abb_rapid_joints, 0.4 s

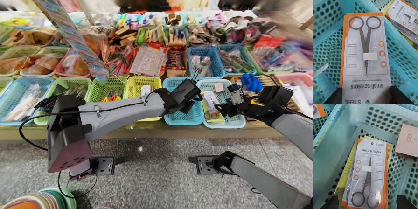R joints -27 70 37 -23 -27 -44, 294 -372 119, 65 19 -74, 39 -91 11, 75. L joints -60 121 95 -25 -11 -17, 303 -155 128, 47 -45 -76, -65 -76 5, 64. Camera 54 -11 575, 46 0 -89, -1 -100 -1
T_ROB_R: MoveAbsJ [-27.0,69.7,36.9,-23.5,-27.4,-44.2], vmax, fine, tool0;
T_ROB_R: g_MoveTo 75.3;
T_ROB_L: MoveAbsJ [-60.0,121.1,95.2,-24.9,-10.6,-16.7], vmax, fine, tool0;
T_ROB_L: g_MoveTo 63.8;

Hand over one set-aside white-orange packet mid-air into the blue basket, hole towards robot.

T_ROB_R: MoveAbsJ [-27.4,67.5,31.5,-18.9,-22.4,-37.6], vmax, fine, tool0;
T_ROB_R: g_MoveTo 75.2;
T_ROB_L: MoveAbsJ [-64.4,127.1,100.1,-27.4,-30.3,-39.9], vmax, fine, tool0;
T_ROB_L: g_MoveTo 57.1;
